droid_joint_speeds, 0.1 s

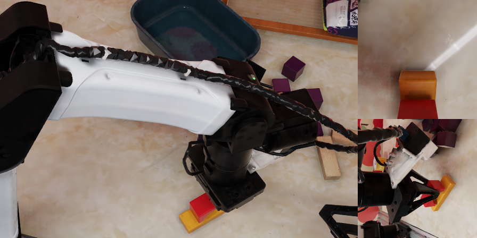R joints 65 12 23 -38 9 80, 109 -128 165, 51 73 -46, -4 -51 -86, 44. L joints -60 106 74 -59 0 -15, 164 17 49, 0 1 -100, -71 -71 0, 27. Camera -128 10 699, 53 13 -84, 24 -97 0

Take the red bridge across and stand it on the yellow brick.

[0.00, 0.00, 0.00, 0.00, 0.00, 0.00, 0.53, 0.00, 0.00, 0.00, 0.00, 0.00, 0.00, 0.83]
